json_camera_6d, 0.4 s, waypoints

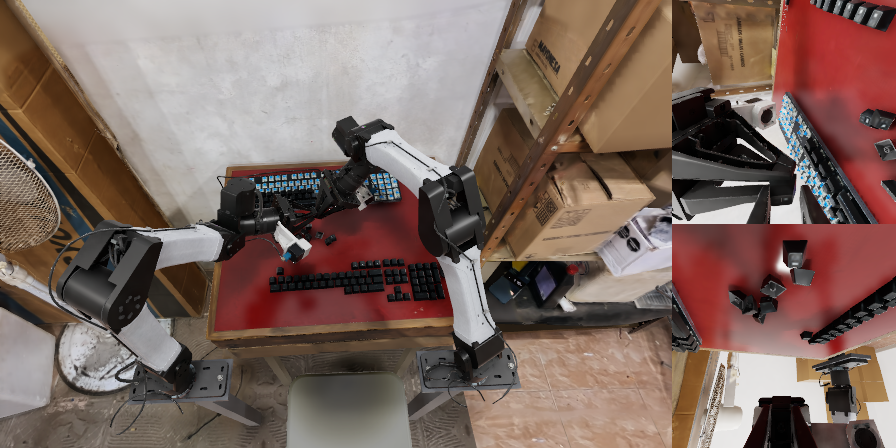R -37 -28 888, -60 64 48, 41 76 -51, 16. L -61 -21 880, 86 -14 49, -30 64 71, 21. Camera 853, -1 -54 -84
{"right": {"position": [-0.037, -0.028, 0.888], "rotation": [0.689, 0.108, 0.717, 0.407, 0.761, -0.506], "gripper": 0.016}, "left": {"position": [-0.061, -0.021, 0.880], "rotation": [0.408, 0.760, -0.505, -0.304, 0.635, 0.710], "gripper": 0.021}}

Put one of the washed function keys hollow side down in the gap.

{"right": {"position": [-0.037, -0.027, 0.889], "rotation": [0.686, 0.095, 0.721, 0.417, 0.760, -0.498], "gripper": 0.012}, "left": {"position": [-0.061, -0.021, 0.880], "rotation": [0.412, 0.759, -0.503, -0.305, 0.636, 0.709], "gripper": 0.011}}
